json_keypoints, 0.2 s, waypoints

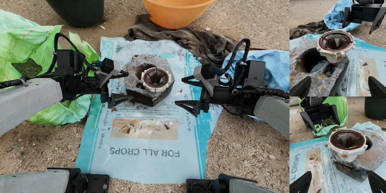R 293 -108 169, 29 91 -29, 95 -32 -5, 93. L 310 79 168, 23 -92 -32, -97 -23 -1, 93. Camera 53 -2 571, 47 4 -88, 4 -100 -2
{"right": {"points": [258.0, -217.6, 204.7, 239.0, -90.3, 172.1, 346.3, -126.1, 166.7]}, "left": {"points": [283.0, 189.7, 206.7, 255.2, 66.2, 167.3, 364.9, 92.5, 168.9]}}

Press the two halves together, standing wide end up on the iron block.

{"right": {"points": [256.5, -225.1, 204.0, 247.3, -98.6, 164.8, 351.5, -143.9, 159.2]}, "left": {"points": [279.4, 194.2, 205.9, 256.3, 69.9, 165.0, 365.2, 103.4, 160.7]}}
